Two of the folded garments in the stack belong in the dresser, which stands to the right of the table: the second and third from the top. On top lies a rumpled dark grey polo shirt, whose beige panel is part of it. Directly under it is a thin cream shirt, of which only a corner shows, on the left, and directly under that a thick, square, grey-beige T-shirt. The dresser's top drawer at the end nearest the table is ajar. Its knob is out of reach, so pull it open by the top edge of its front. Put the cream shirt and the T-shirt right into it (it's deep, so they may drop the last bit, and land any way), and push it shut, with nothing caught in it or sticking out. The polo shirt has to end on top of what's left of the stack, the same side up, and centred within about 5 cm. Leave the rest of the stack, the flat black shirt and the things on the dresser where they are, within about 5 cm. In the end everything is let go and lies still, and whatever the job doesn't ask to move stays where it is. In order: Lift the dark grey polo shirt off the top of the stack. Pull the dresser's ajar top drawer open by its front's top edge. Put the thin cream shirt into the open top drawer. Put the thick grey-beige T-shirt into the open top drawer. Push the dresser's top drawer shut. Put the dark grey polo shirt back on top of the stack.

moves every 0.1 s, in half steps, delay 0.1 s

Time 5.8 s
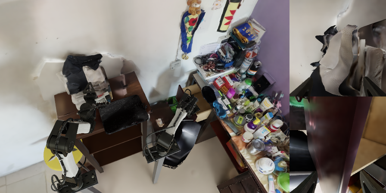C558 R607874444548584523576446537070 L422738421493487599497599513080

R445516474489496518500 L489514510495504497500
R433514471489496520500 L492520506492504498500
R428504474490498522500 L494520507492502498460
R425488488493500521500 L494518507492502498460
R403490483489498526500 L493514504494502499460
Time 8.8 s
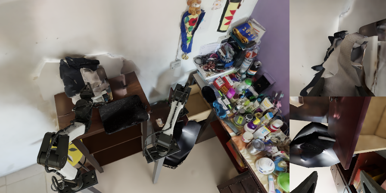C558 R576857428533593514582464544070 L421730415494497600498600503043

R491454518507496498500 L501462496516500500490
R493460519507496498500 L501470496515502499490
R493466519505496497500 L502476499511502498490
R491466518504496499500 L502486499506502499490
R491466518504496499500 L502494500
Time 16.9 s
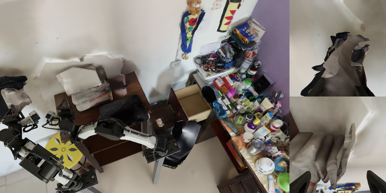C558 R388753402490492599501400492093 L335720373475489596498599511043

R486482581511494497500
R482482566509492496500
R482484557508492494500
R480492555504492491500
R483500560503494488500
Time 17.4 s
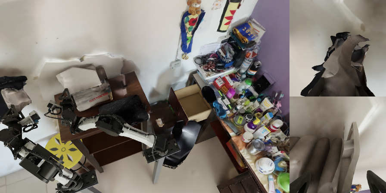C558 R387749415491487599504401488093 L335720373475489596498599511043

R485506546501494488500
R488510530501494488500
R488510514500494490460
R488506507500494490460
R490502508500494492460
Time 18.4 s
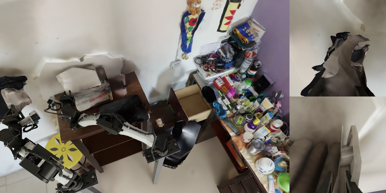C558 R386748420490487599502401487022 L335720373475489596498599511043

R496490507499496494479
R496488507500496492490
R501468502500496492490
R507448498500496492490
R514428495500496492490
R520408493499498494490
R533378490
R545352486501498502480
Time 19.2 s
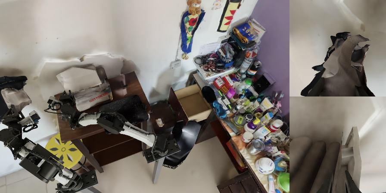C558 R387744420488489599497401489019 L335720373475489596498599511043

R559330486503500505481
R548354487504500507481
R551354486504500507490
R554360482
R563352478
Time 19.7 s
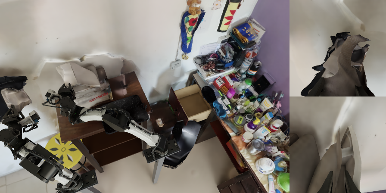C558 R394724418489488599499401488019 L335720373475489596499599511043

R552370482
R557356479
R560354475
R548384479
R541408483
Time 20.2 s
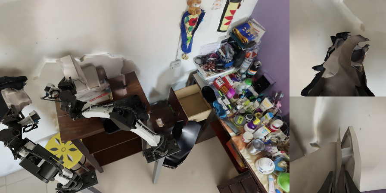C558 R401706415489489599499401488019 L335720373475489596499599511043

R530434487
R523450491
R521452491
R521450491
R523450491
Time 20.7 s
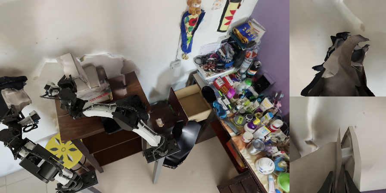C558 R402703415489489599497401489019 L335720373475489596499599511043

R521454491503498505490
R514468495
R500492498
R490514500
R487520501499498494490
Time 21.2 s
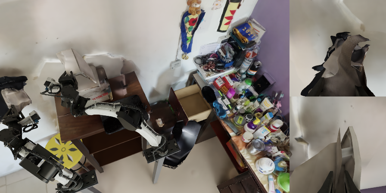C558 R406695414490487599501401487019 L335720373475489596499599511043

R487520501
R487518503
R489516503
R489516502
R491514502
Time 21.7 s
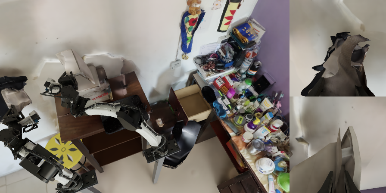C558 R406695414489487599500401487018 L335720373475489596499599511043

R491514502
R493514502
R493514502
R495510503
R498504501
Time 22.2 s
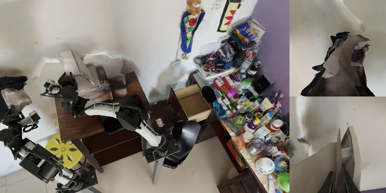C558 R404697414488487599499401487018 L335720373475489596499599511043

hold
R502496500
R502496500
R502496500
R532498504498500501490
R562500507496500501490
R620498513491502504490
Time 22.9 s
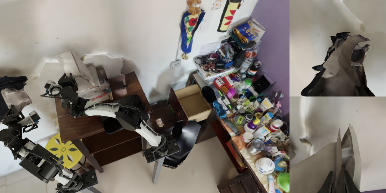C558 R405704414487490599492401489018 L335720373475489596499599511043

R671466515490504514490
R711434523490508524490
R720428525490510531490
R711448523489508528490
R697480519487506519490
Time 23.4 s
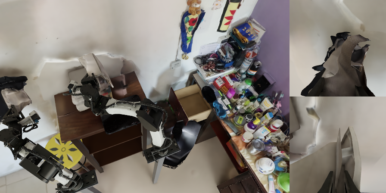C558 R440701417490498599492400497018 L335720373475489596499599511043

R684504520485506513490
R679514519481504510490
R673522524481506510490
R672526528481510512490
R665540534480514514490
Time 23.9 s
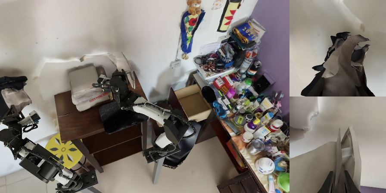C558 R476705424496510599494401510018 L335720373475489596499599511043

R657552540478516513490
R645564546476518515490
R638570550477520517490
R633572555479522518490
R629574562479524518490
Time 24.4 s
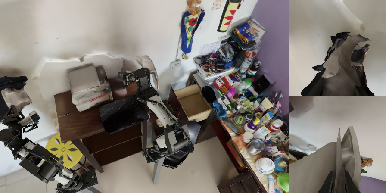C558 R509720435511529595500404530018 L335720373475489596499599511043

R628580566480526516490
R630576567480526514490
R629564569484526515490
R630550575488528514490
R627542578495528511490
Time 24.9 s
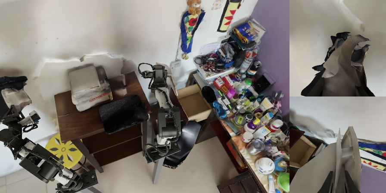C558 R536745448525554580513416552018 L335720373475489596499599511043

R625542578498528510490
R622554573498528510490
R621558577498528508490
R617566576500528508490
R613574575501528506490
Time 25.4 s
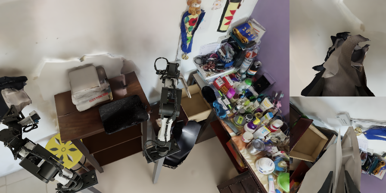C558 R558768460532569565527427563018 L335720373475489596499599511043

R610584570501526506490
R611590568501526506490
R611594568502528507490
R611596568501528506490
R607600561499526506490
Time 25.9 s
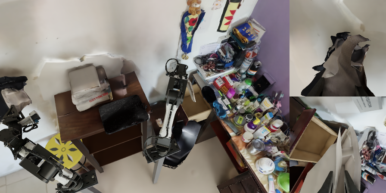C558 R576795471535577553540436566018 L335720373475489596499599511043

R599608551496526507490
R583612533497524505490
R569618519495522503490
R550618508498518500490
R540614506503518497490
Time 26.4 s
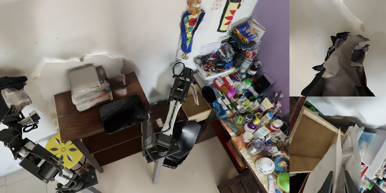C558 R588823479535581546548442565018 L335720373475489596499599511043

R540608506508516494490
R544600515513518489490
R550594523517518488490
R554590524520518486490
R554578522518520486490
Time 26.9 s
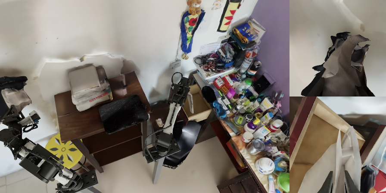C558 R588852478535582545550443565018 L335720373475489596499599511043

R554566515516520485490
R552542513514518487490
R550522508511518488490
R547498503507518489490
R542486498504518491490
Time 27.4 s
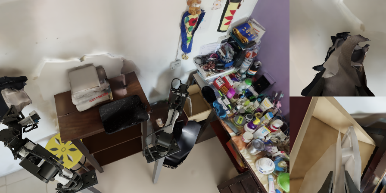C558 R590866481538578549550438560018 L335720373475489596499599511043

R538482495502516492490
R538482495502516492490
R538482495502516492490
R538482495504516493490
R531488491502514492490
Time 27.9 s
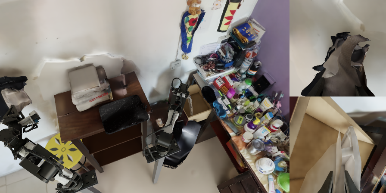C558 R592864481540577549551437559018 L335720373475489596499599511043

R523494491501510494490
R511496497501504496490
R501496502
R497498505
R497498505
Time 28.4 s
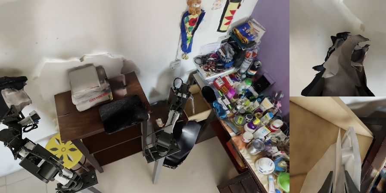C558 R595864480544577546552436557018 L335720373475489596499599511043

R497498505
R497498505
R497498503
R497500503
R498500501
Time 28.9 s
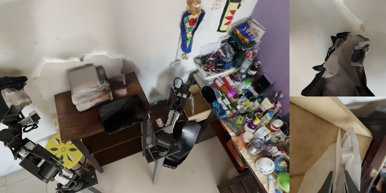C558 R595864480545576547552435556018 L335720373475489596499599511043

R497498503
hold
hold
R500498502500500500532
R500498502500500500532
R500498502500500500525
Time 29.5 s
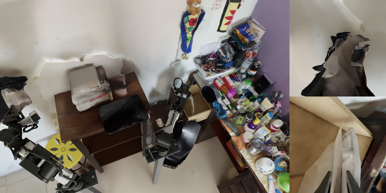C558 R596864480545576547552435556049 L335720373475489596499599511043

R499500498
hold
hold
R499502498
R499502496
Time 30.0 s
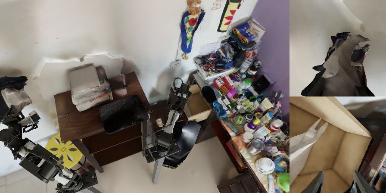C558 R596863480545576548551435555049 L335720373475489596499599511043

R491478485498498501500
R484452471
R475394461500496502500
R481322485513494497500
R479278503524490494500
R473272508529488491500
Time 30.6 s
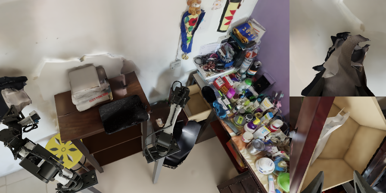C558 R589852463541583538554444563049 L335720373475489596499599511043

R456296493530484489520
R434326476528478488520
R420344466525474490510
R419344468526474488500
R424332475530474487500
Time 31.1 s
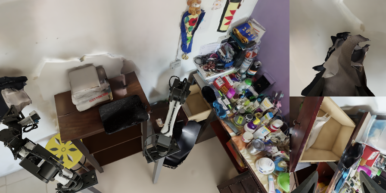C558 R578819451542576550545435561069 L335720373475489596499599511042

R427322478532474487500
R422326475532474487500
R419334470528474488500
R408350463525472490500
R399364457523472489500
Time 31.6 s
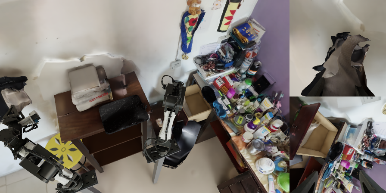C558 R564786443540561568531421553069 L335720373475489596499599511042

R389382450520470493500
R381398446518470492500
R376412445516468494500
R370422443516468494500
R366432442516470492500
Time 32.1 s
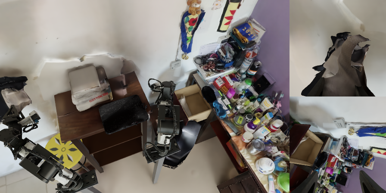C558 R539761434525544586516410541069 L335720373475489596499599511042

R364440442516472492500
R363446444516474492500
R367448445518476492500
R370456443518480494500
R372462444517482496500
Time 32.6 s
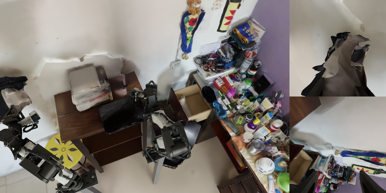C558 R506748423502529596501404529069 L335720373475489596499599511042

R373472446519486498500
R372474450522490501500
R367482455523494506500
R364484458523494508500
R359474461525496514500
